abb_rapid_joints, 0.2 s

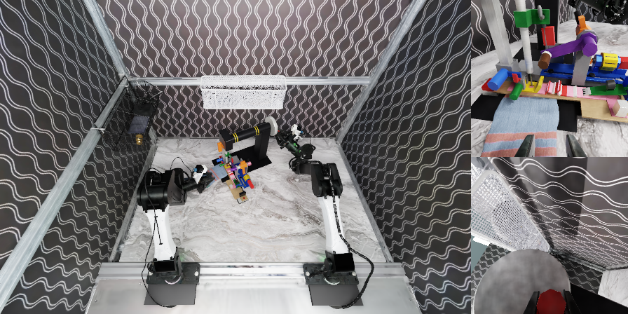R joints 4 155 105 80 -41 101, 627 -150 185, 61 70 37, 37 17 -92, 19. L joints 4 124 44 56 58 21, 427 192 53, 54 -81 -22, -83 -55 -1, 28. Camera -125 62 900, 63 0 -78, 0 -100 0
T_ROB_R: MoveAbsJ [3.9,155.2,104.7,80.1,-41.1,100.7], vmax, fine, tool0;
T_ROB_R: g_MoveTo 19.3;
T_ROB_L: MoveAbsJ [4.1,123.5,44.0,56.0,58.5,20.7], vmax, fine, tool0;
T_ROB_L: g_MoveTo 27.9;

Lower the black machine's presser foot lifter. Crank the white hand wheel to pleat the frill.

T_ROB_R: MoveAbsJ [3.2,147.8,96.3,82.9,-41.0,100.3], vmax, fine, tool0;
T_ROB_R: g_MoveTo 5.9;
T_ROB_L: g_MoveTo 27.6;
